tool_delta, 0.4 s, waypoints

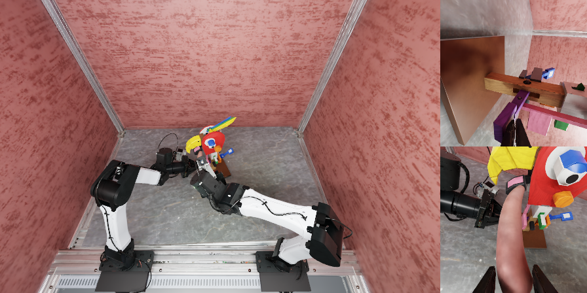R -49 660 390, -25 56 79, 91 -15 39, 34. L -104 798 537, 88 32 36, 28 -95 15, 0. Camera 889, 0 77 64, 100 0 0

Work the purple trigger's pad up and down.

R500500500500500500466 L500529494498500503500
